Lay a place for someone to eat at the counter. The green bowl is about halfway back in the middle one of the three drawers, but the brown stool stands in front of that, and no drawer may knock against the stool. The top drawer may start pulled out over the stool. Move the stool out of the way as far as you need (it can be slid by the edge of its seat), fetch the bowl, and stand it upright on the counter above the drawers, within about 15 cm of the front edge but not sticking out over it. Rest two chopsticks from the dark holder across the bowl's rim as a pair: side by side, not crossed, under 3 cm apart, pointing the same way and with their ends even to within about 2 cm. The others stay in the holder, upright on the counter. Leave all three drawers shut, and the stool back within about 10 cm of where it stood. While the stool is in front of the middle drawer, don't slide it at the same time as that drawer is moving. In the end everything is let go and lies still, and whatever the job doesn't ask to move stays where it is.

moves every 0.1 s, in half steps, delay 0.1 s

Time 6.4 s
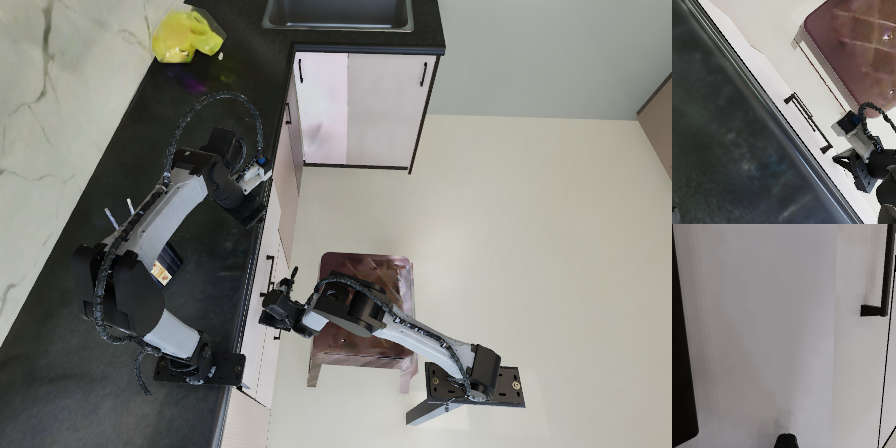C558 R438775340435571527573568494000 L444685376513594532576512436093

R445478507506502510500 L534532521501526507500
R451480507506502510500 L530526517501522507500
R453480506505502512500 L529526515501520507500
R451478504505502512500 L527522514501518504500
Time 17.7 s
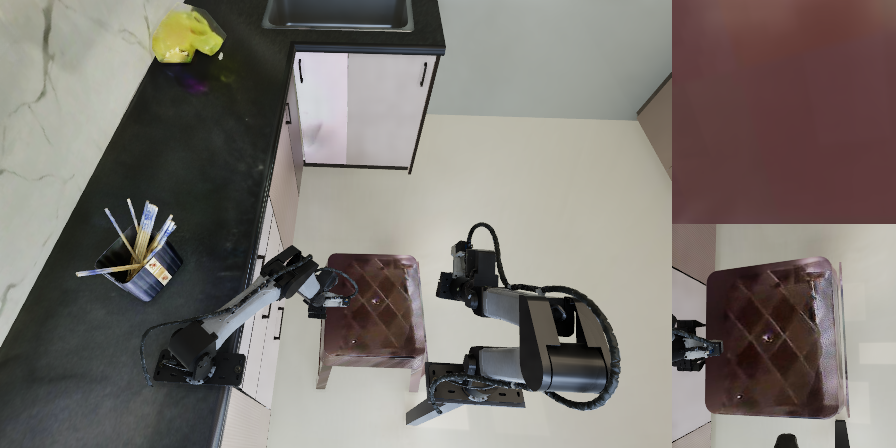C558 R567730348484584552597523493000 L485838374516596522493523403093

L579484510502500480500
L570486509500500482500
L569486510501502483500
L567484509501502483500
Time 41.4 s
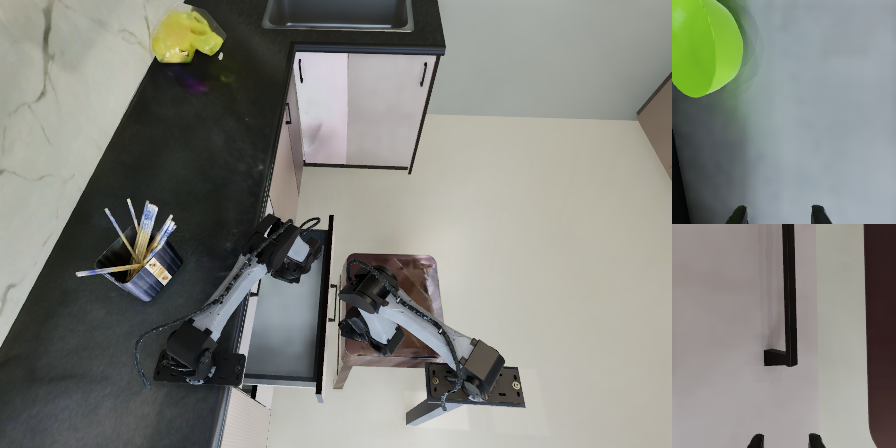C558 R500804344452577543583555492022 L440807389443579522581559496031

R497534568519508497500
R491534557513506497500
R494526534506502495500
R498528520502502493500
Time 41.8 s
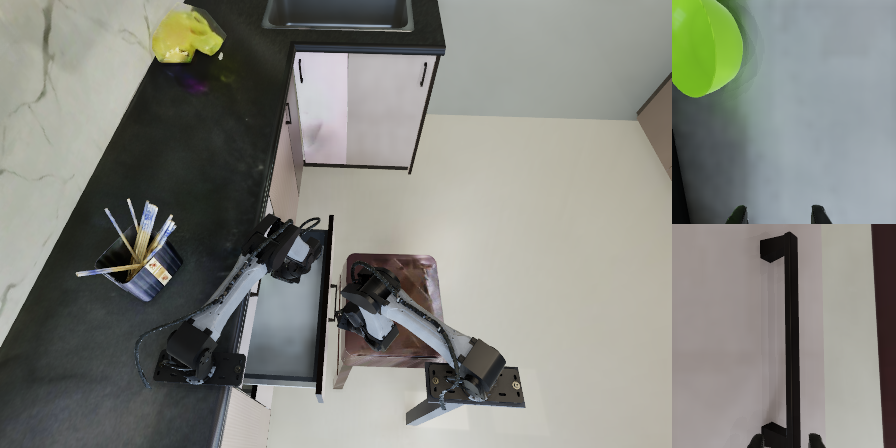C558 R497808353452572550581558494022 L440807389443579522581559496031

R500532513501500492500
R499534511499500493500
R501532507498500491500
R503528503498500491500
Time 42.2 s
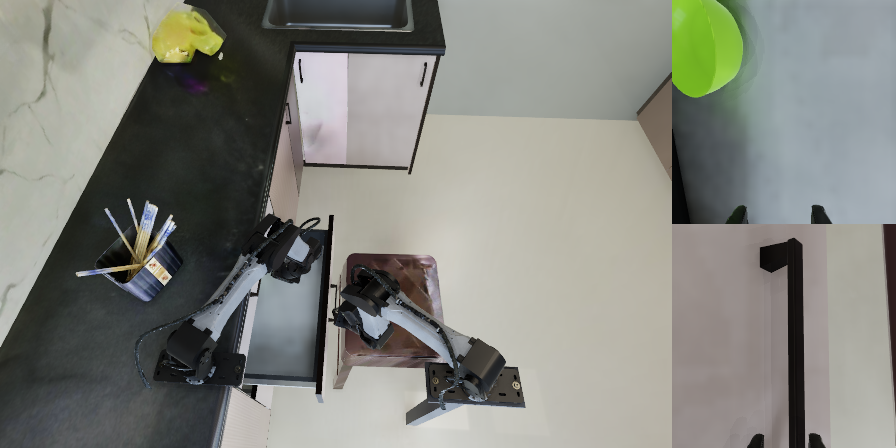C558 R495812356453572552581558494022 L440807389443579522581559496031

R503526503499500493500
R501524502
R503520497
R502518496
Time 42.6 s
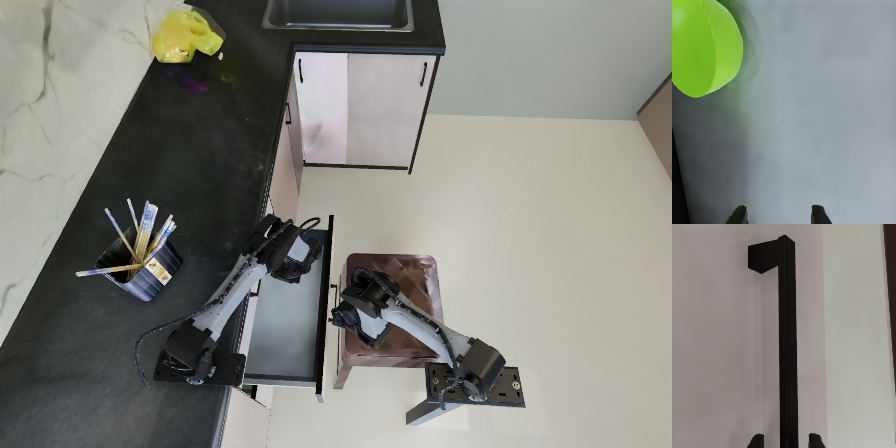C558 R495815357454572552582557494022 L440807389443579522581559496031

R497518497
R499516498
R503512497
R506508498
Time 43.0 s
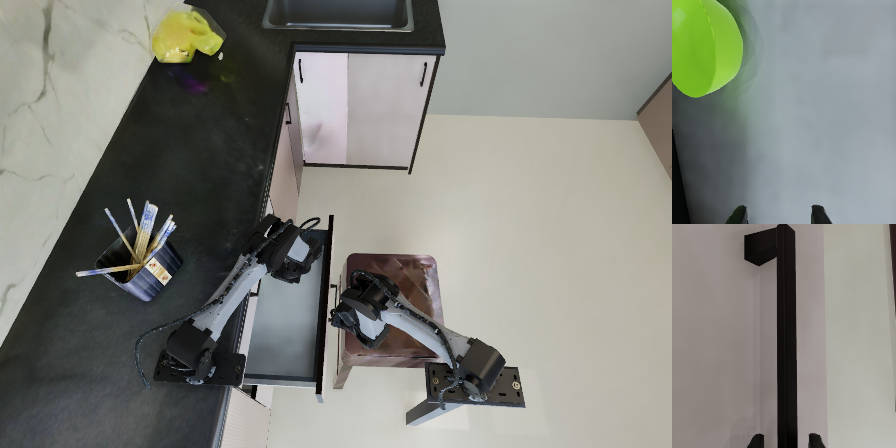C558 R494816357454572552582556494022 L440807389443579522581559496031

R506506498
R506506498
R506506498
R504506499
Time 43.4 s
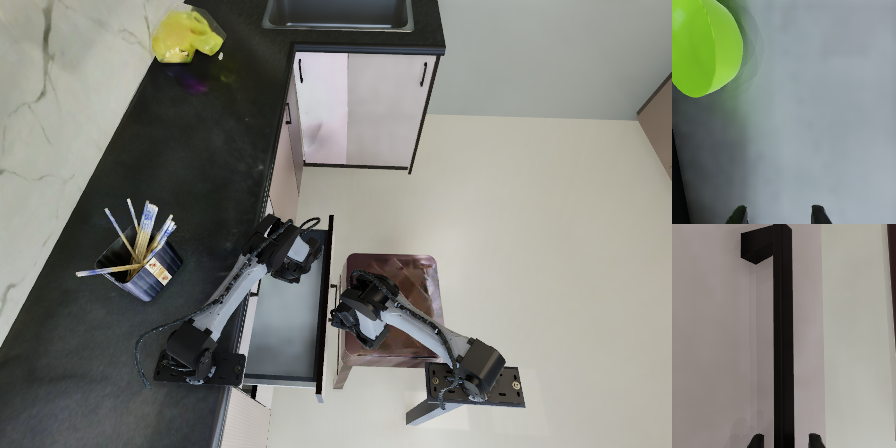C558 R494817357455573552583556494022 L440807389443579522581559496031

R504504499
hold
hold
hold
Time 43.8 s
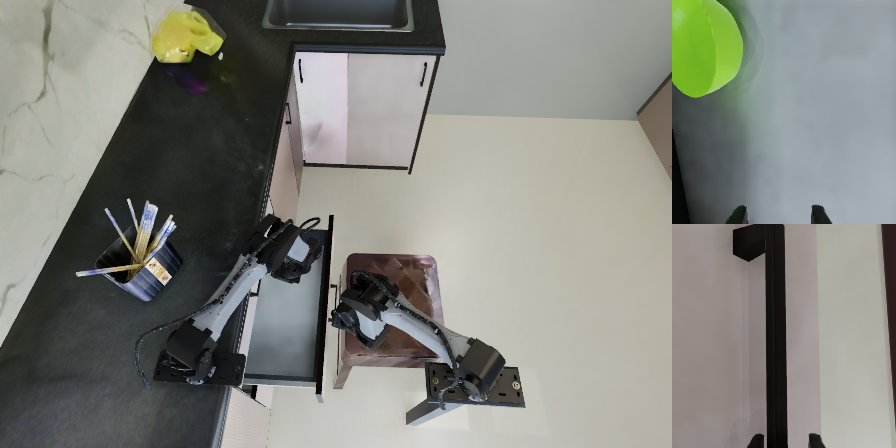C558 R494817356455573551583555493022 L440807389443579522581559496031

R500500500500500500478
R500500500500500500478
R508504501497502497491
R508504501497502497490
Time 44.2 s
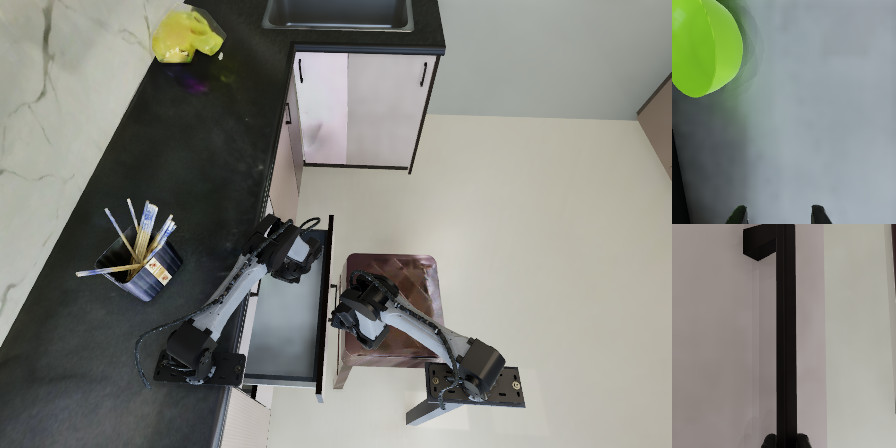C558 R493817356454573551583556494011 L440807389443579522581559496031

R507504499497502497490
R510504499
R514504498
R524504498
R533504496
R542504494
R550502494
R556502495
R553500495
R546500495
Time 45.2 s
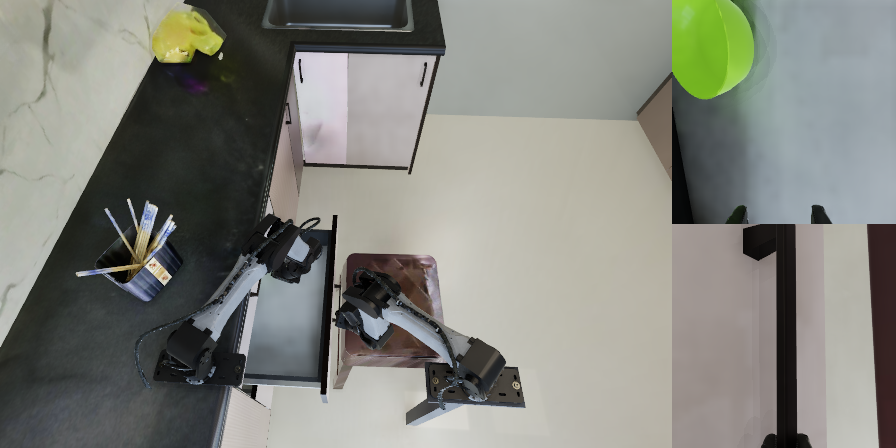C558 R498817356454573551583556494011 L440807389443579522581559496031

R539500496
R533500496
R533500496
R531500497
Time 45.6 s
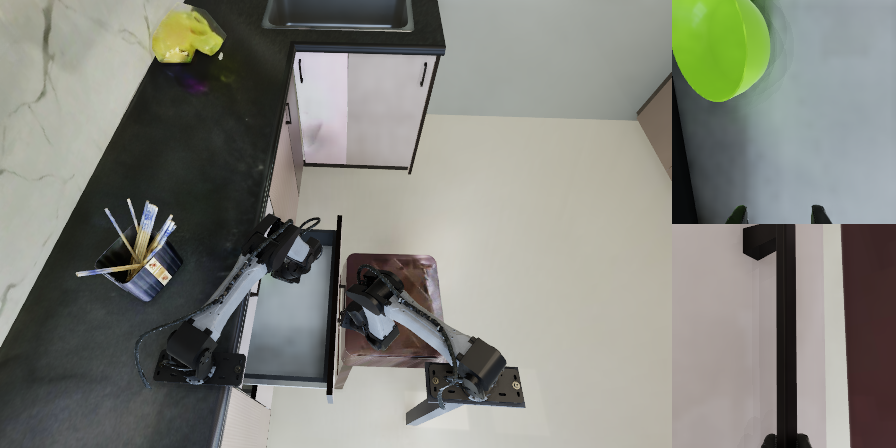C558 R501817356455573551583555494011 L440807389443579522581559496031

R531500497
R530500495
R526500497
R521500498
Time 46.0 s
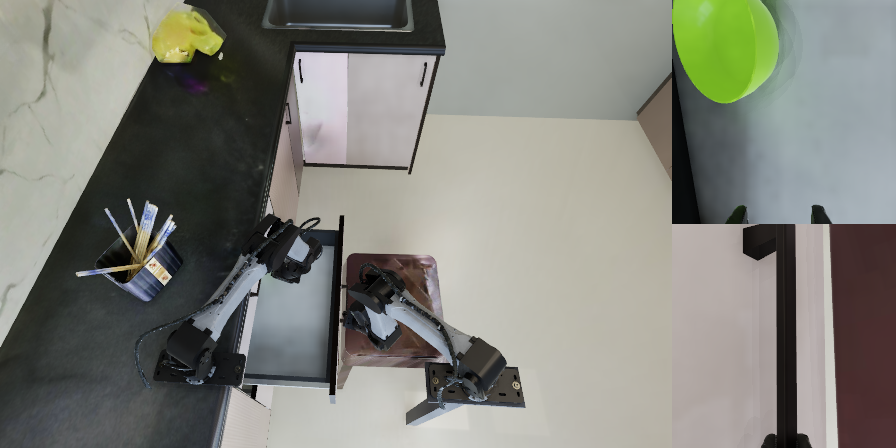C558 R503817356455573551583555494011 L440807389443579522581559496031

R519500497
R519500497
R519500497
R519500497
R516500497
R512500498
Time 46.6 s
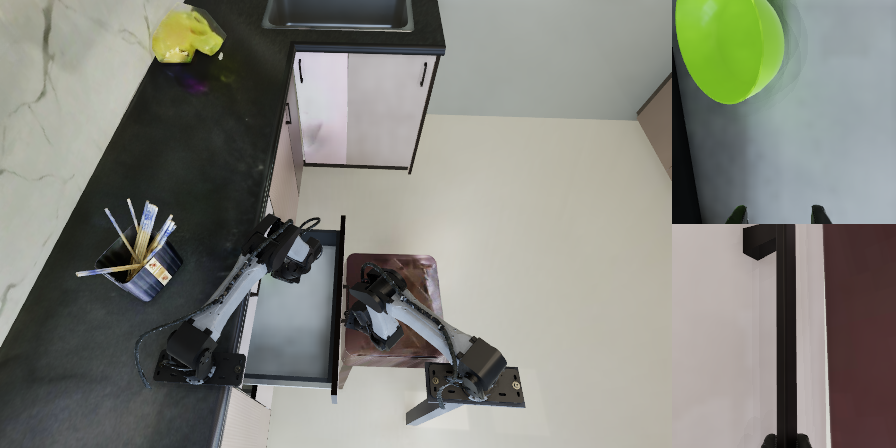C558 R505817356455573551583555494011 L440807389443579522581559496031

R506500498
hold
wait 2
R503500497500500500514
R502500499500500500512
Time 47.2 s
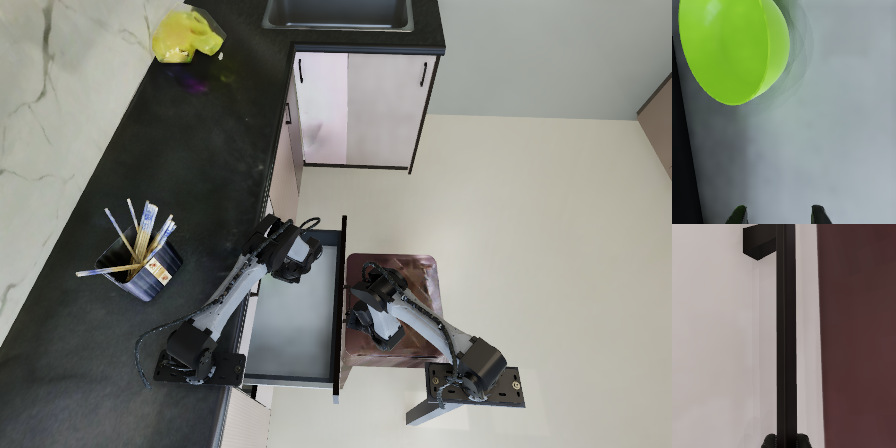C558 R506817356455573551583555494011 L440807389443579522581559496031

R502500499500500500510
R491498508
R490498506
R493500504
R497492503 L500500513503510503500
R500484503 L501502526505520506500
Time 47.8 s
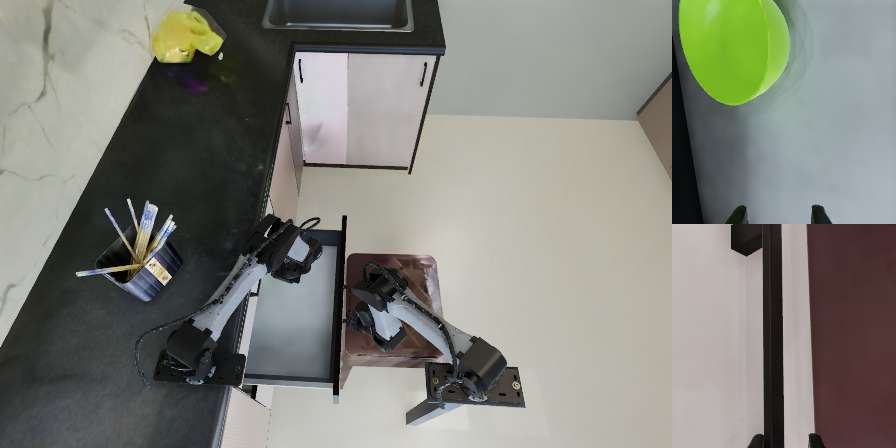C558 R507817355455574551583555494022 L440807389443579522581559496031

R508466501 L497504537507532512500
R514448501 L492508541510542518500
R517444483496496501500 L484514534508546522500
R514446467493492501500 L480518530508548525500
